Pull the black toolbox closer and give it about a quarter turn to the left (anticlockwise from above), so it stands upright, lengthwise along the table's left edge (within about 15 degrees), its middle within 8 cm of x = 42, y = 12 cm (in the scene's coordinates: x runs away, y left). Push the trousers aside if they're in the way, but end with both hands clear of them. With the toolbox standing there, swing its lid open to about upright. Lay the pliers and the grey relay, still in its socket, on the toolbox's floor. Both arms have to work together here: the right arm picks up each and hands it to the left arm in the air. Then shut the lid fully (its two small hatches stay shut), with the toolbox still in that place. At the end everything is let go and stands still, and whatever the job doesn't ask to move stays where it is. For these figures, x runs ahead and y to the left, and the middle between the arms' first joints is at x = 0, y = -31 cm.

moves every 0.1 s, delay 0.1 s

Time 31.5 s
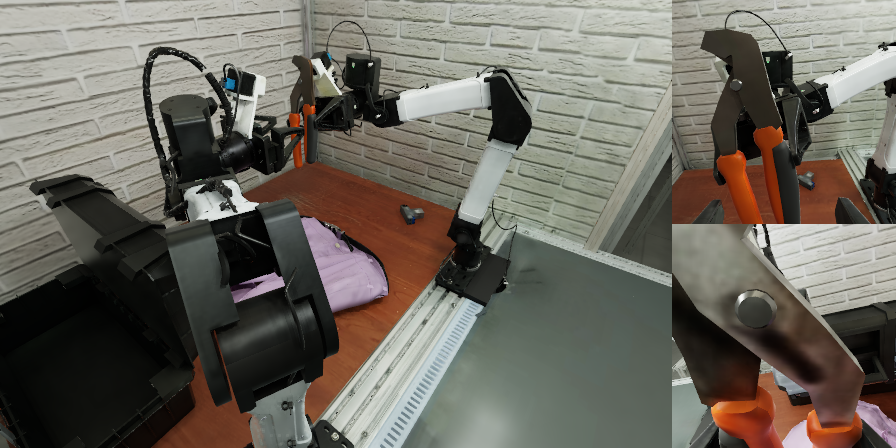C536 R482557411439499420422518559067 L477551396564491577577507437061

R508477497504501508490
R508478497504501508490
R508478497503501507490
R507479496503500507490
R507479497503500507490
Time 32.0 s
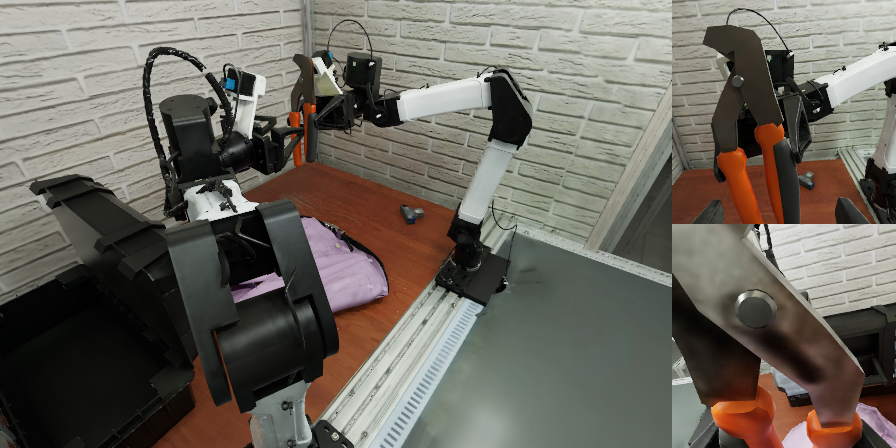C536 R483556411439499420421517560067 L477551396564492577577507437061

R507479497504501507490
R507479497504501507490
R507480497503500507490
R507479497503501507490
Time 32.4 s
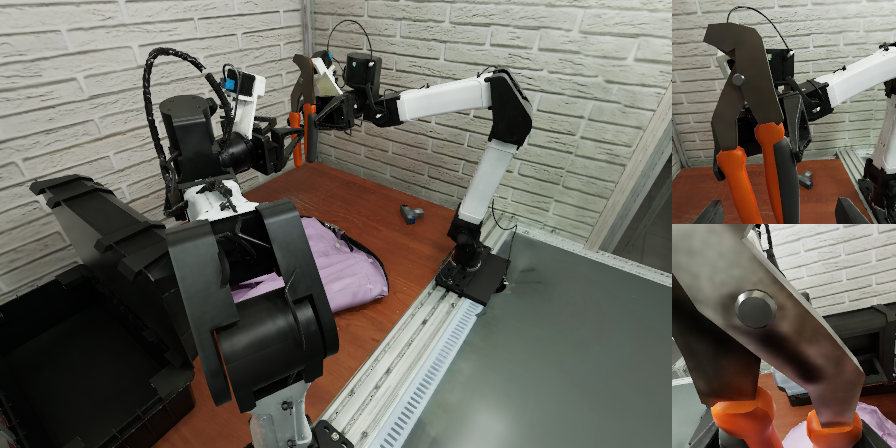C536 R483556411439499420422517560067 L477551396564492577577506436061

R507478497504501508490
R507479497504501507490
R507479497503501507490
R500500500500500500490
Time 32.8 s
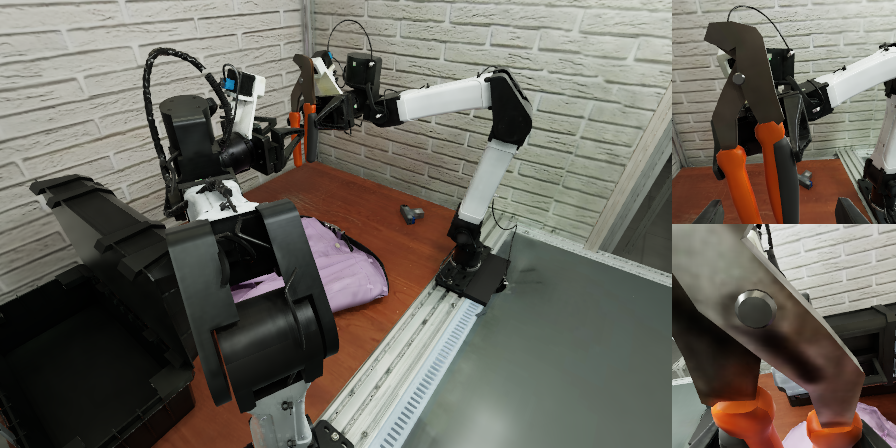C536 R483556411439499420421517560067 L477551396564492577577505436061

hold
hold
hold
R500498500
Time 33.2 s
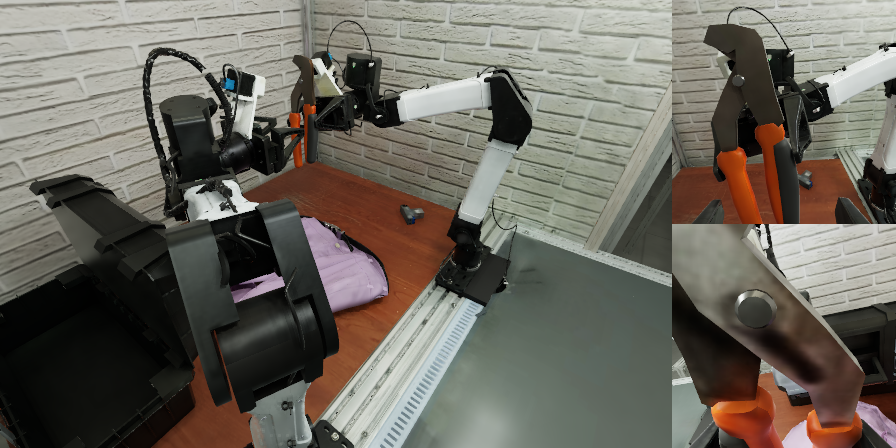C536 R483557411439499420422518559067 L477551396564492577577505436061

R500498500
hold
R500500500
R500500500500500500490
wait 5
R503492499501501503490
R505484498502501506490
R509471497505502511490
R513459495507503515490
R515451494508504517490
R517446494508504519490
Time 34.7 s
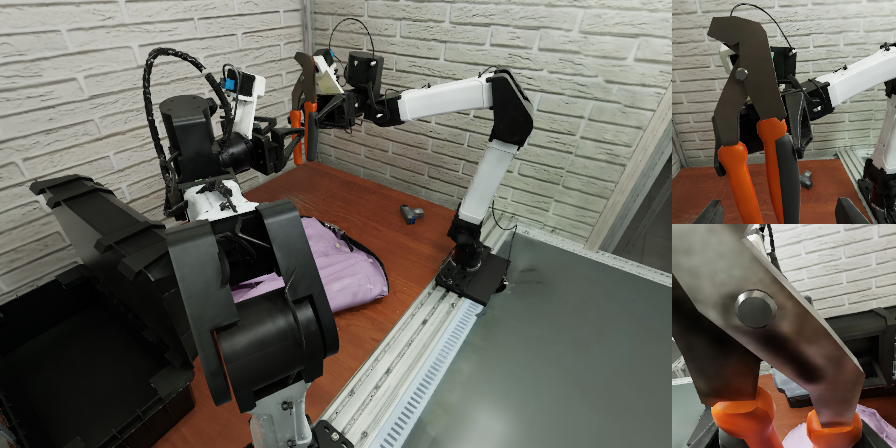C536 R483554410439498421421514560067 L477551396564492577577505436061

R515454495507504517490
R511465497505503513490
R506475498503503509490
R504480499502503506490
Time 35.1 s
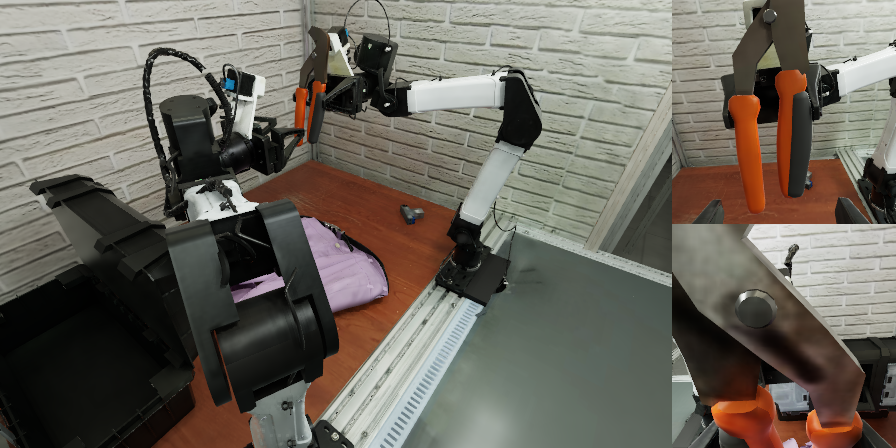C536 R486545409439495421421501561067 L477551396564492577577505436061

R503486499501502504490
R501491500500502502490
R501491500
R502491500
R502491501
R502491501
R502491500
R502491500
R502491500
R502491500
R502491500
R502491500
R501491500
R502491500
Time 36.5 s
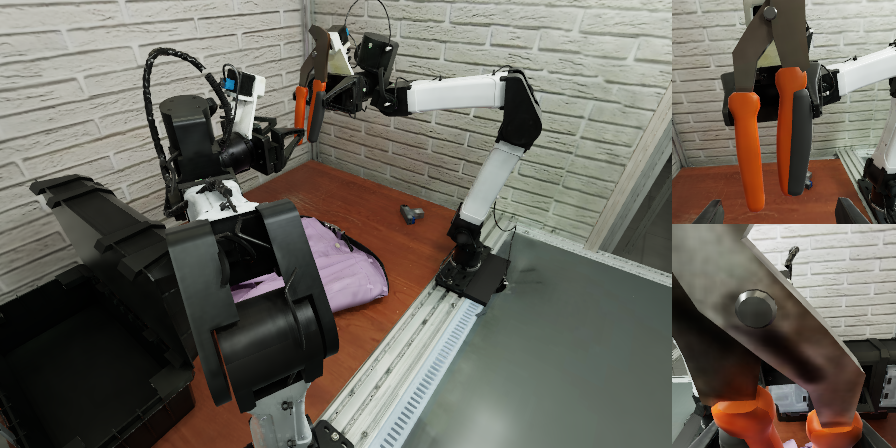C536 R486545409439495421421501561067 L477551396564492577577505436061

R502492499
R502492499
R502492499
R503492499 L503500508498500498529
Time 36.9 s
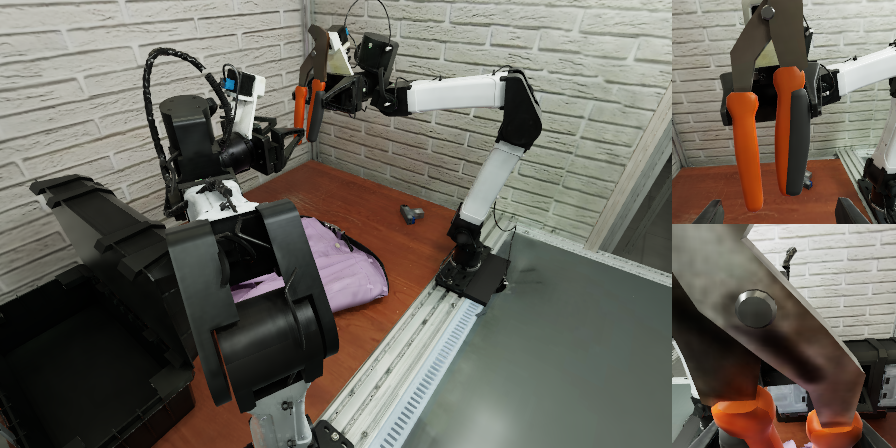C536 R486545409438495422421502562067 L477551396564492577577505436061

R503492499 L507499515496499497529
R503492499 L514499527494499495515
R503492499 L519502537492498494500
R503492499 L517505538492497495500
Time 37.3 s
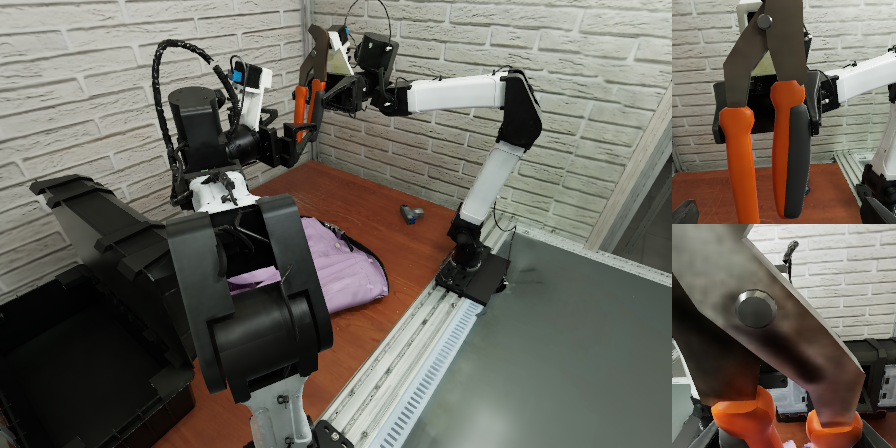C536 R486545409438495422421501562067 L481549400565492575576504435090

R502493499 L513507535493495496500
R501494500 L507507525495495497500
R500497500 L504506518497495498500
L500505511498496499500
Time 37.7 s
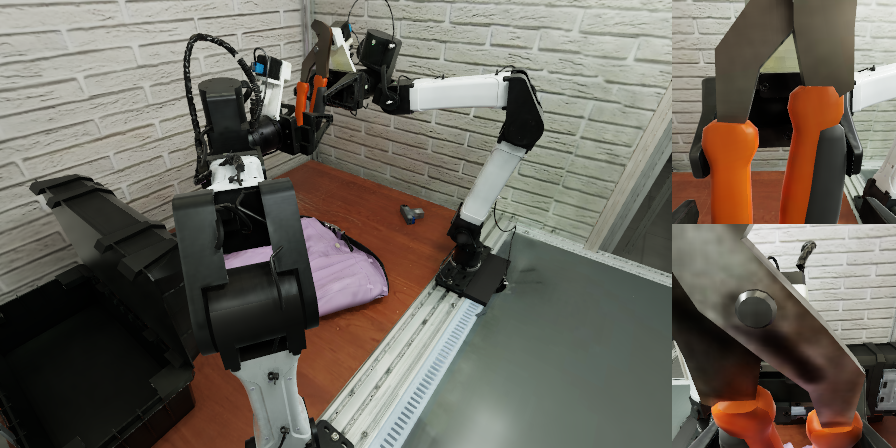C536 R487543409438494422422500562067 L487550409565493576576498435090

L498504508498497500500
L499502504
L499501501500500500500
L500503500
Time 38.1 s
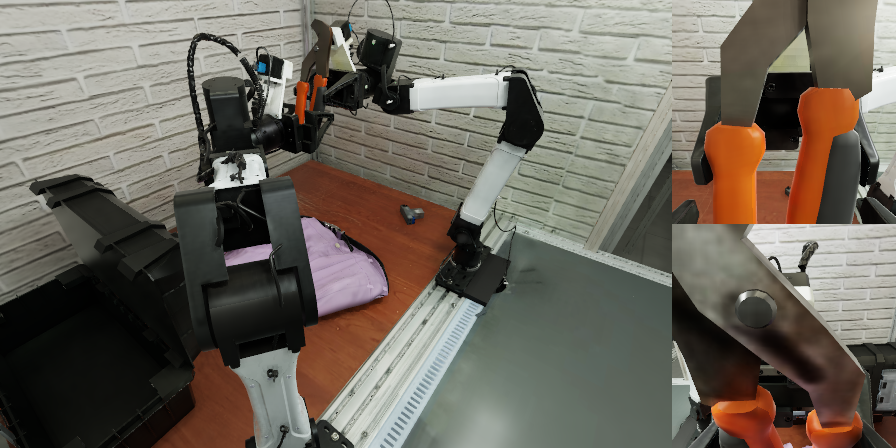C536 R487543409438494422422499562067 L487549410563494577577497436090

L500503500
L500503501
L499503501
L499503501
L499503501
L500503501
L500503501
L500503501
L499503501
L499503501
L500504501
L500504501
L500504501499499500460
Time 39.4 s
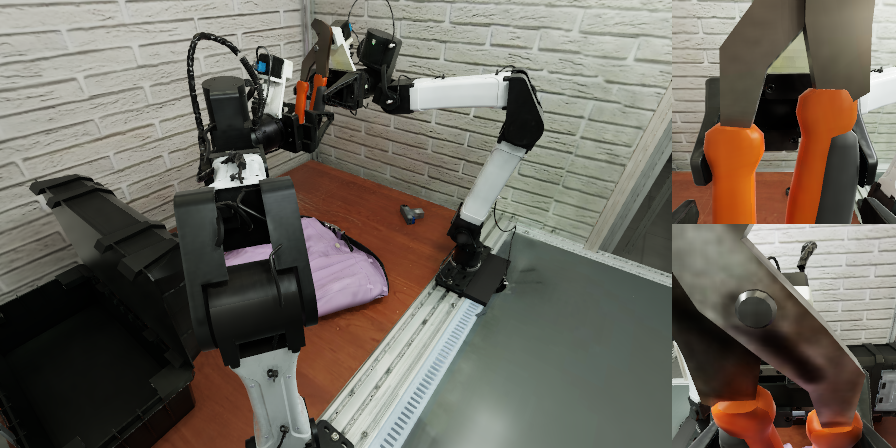C536 R487543409438494422422499563067 L487549410563493577577498436090

L499504501499499500460
L500504501499500500460
L499504501499499500460
L499504501499499500460
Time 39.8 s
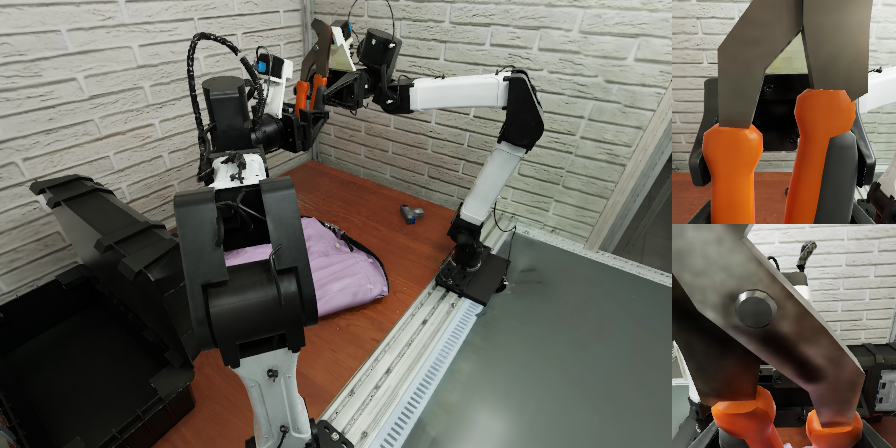C536 R487543409437494422422499563067 L487549410564493577577498436065

L500504501499499500460
L500504501
L499504501
L499504501
L499504501
L499504501
L499504501
L500504501
L500504501
L500504501
L499504501
L499504501
L500504501
L500504501
R500500500500499499524 L499504501
R500500500500499499524 L499504501
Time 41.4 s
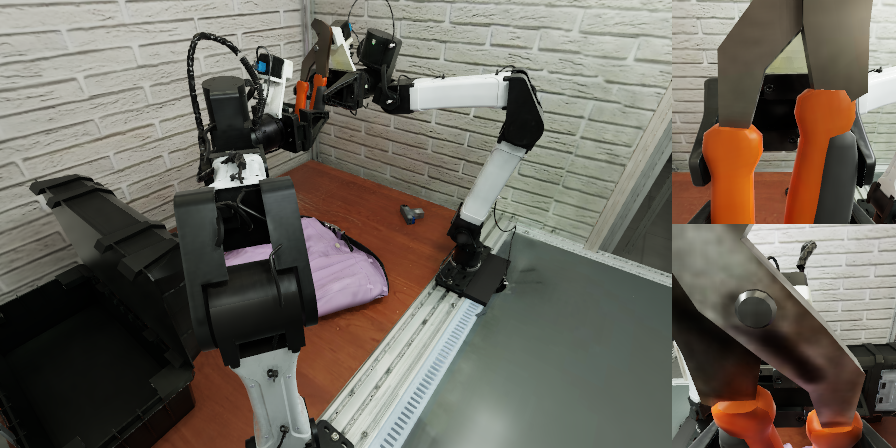C536 R487543409437494422422499563068 L487549410564493577577498436065

R500500500500499499522 L500504501
R499506500 L500497500
R499509501499499497500 L500492499504500501490
R499509501499499497500 L501490498505501502490
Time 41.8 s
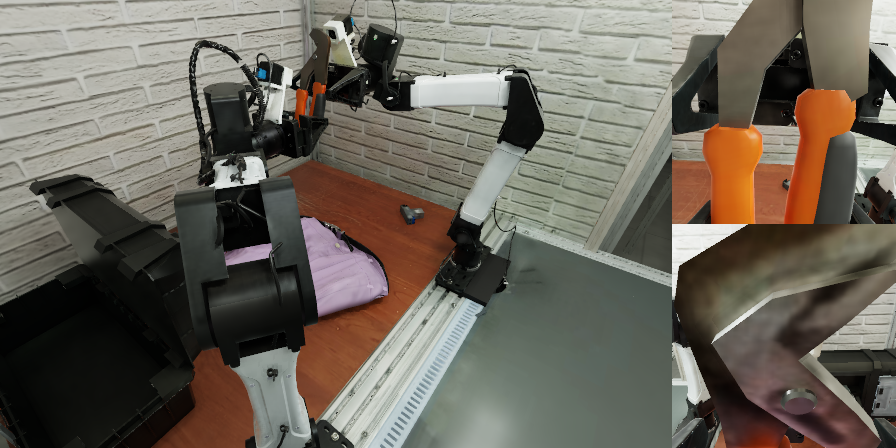C536 R487540409438494422422497563090 L487553411563496578577493437065

R500510503499501497500 L495490492502499504490
R502510504499502497500 L488490485500497505490
R506512512499506496500 L475489471494489507490
R509514519498510495500 L462482456491482509490
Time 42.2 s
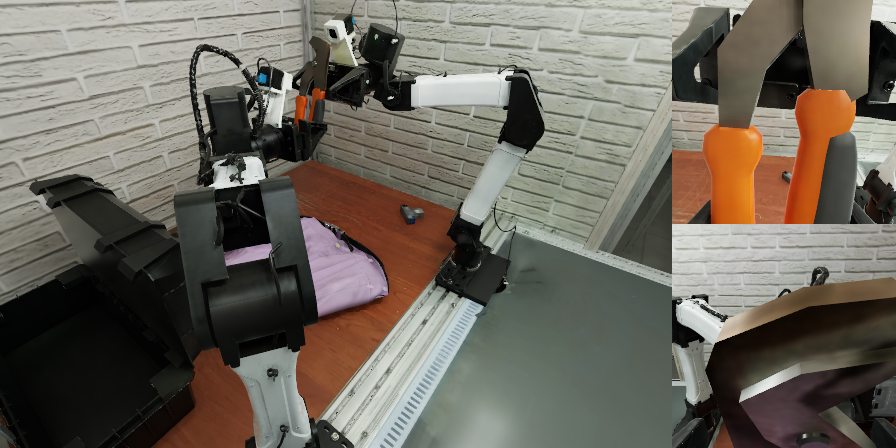C536 R488540409437493423423496564090 L485556410562502579579490439065

R504525532494516489500 L455476445489475510490
R497535541491519485500 L453477443487471509490
R488546552487523479500 L454483445484469508490
R482555558483525476500 L454490448482468507490
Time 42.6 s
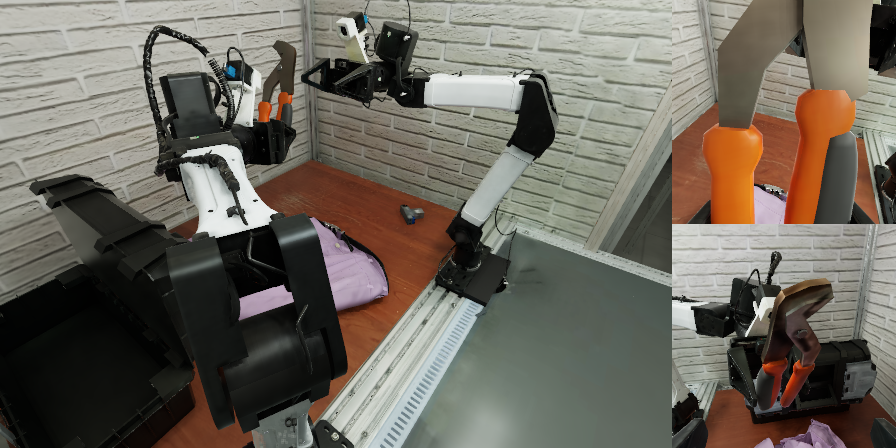C536 R490541419424494435435500576090 L470554396538519591593488464065

R483560561482527474500 L452495448480467506490
R486563561481528473500 L451496447480467505490
R491567561481528472500 L450494444481467505490
R496571560481528471500 L450491442482468505490
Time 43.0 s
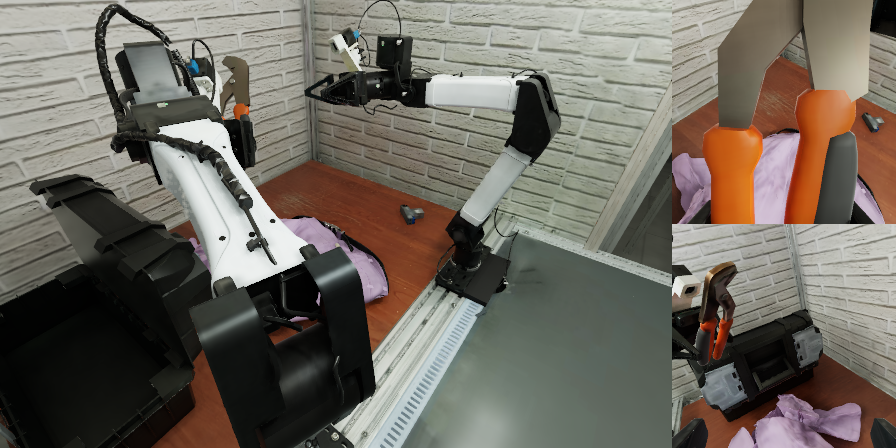C536 R487550436408502460462521590090 L454555382504542591599488501065

R504575558482527470500 L450490441484469504490
R510577556482527470500 L449489441486470503490
R519577552483526470500 L447493443488471501490
R524575548484525470500 L445497444489473499490
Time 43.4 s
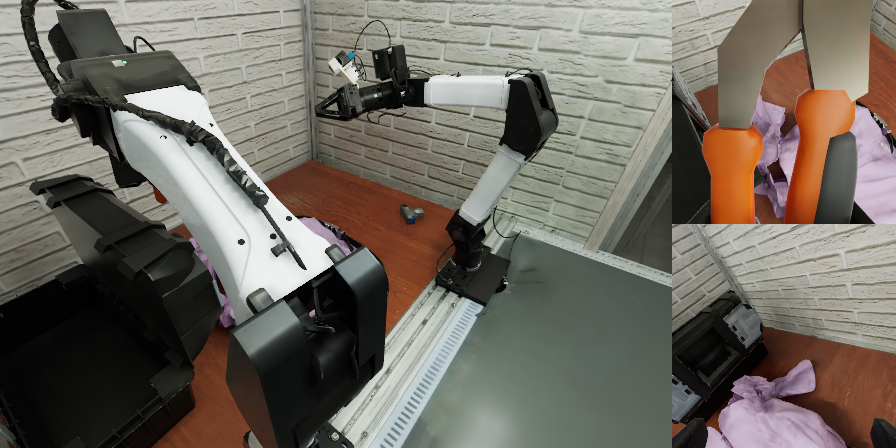C536 R488566455403522489498540592090 L437555363474559576593493537065

R532574541484524470500 L445497444491474498490
R537572537484523470500 L445494444493476499490
R544569530484522470500 L447496450494479499490
R549568526484521469500 L448499457494481498490
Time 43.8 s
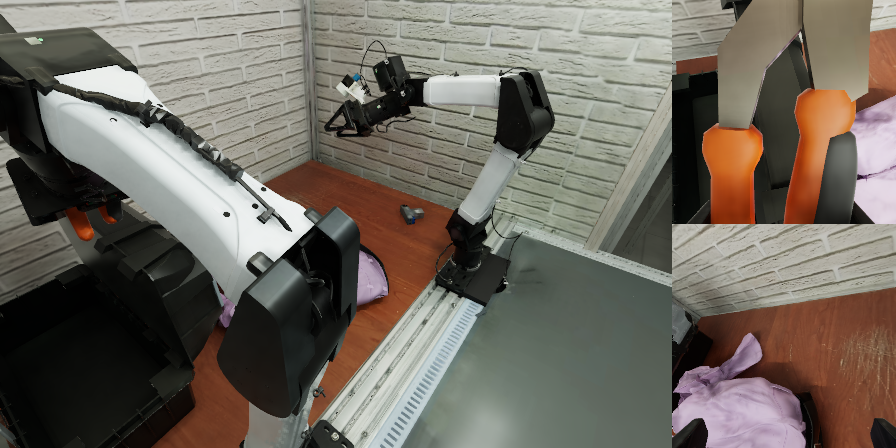C536 R497583469413547510535547581090 L417558344457571555575495566065

R554567518483520468500 L450512472493486496490
R559566513482519468500 L451524484492489495490
R564562505481518467500 L456539497492494493490
R567559499481517467500 L458547505492496492490
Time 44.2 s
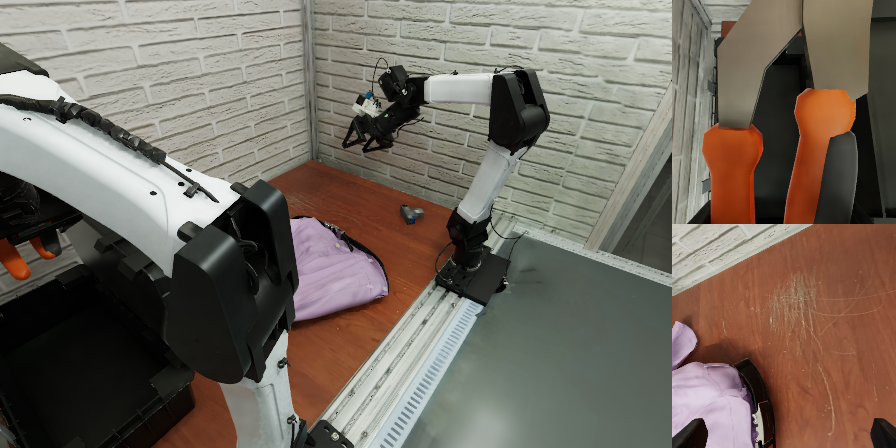C536 R513599478434572522566541563090 L400568335456581539563496578065

R569553490480515467500 L462553509493497493490
R572549483478514467500 L465559512494498493490
R576545477477513466500 L471563512495498493490
R579543472475512466500 L475564514497499494490
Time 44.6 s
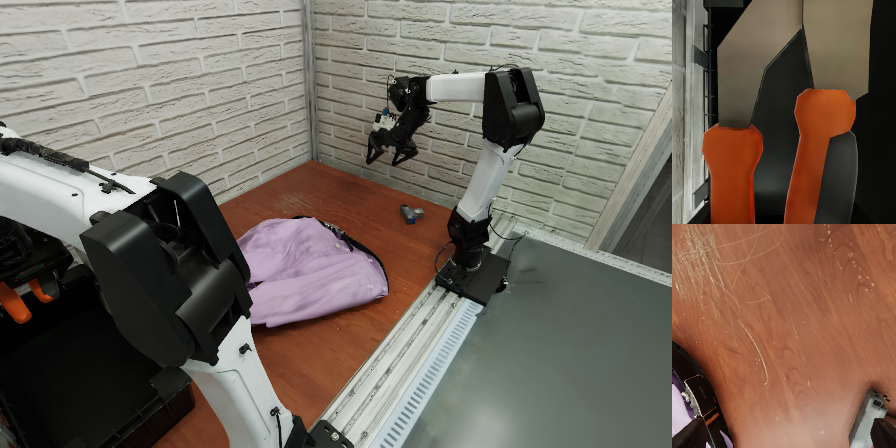C536 R533611479464591520587525543090 L391590335470591527560496580065

R572543469476509468500 L480567513498499495490
R564543469477507472500 L482570512499499496490
R544546472482503480500 L483568510499498498490
R530551475485501486500 L484565509500498500490
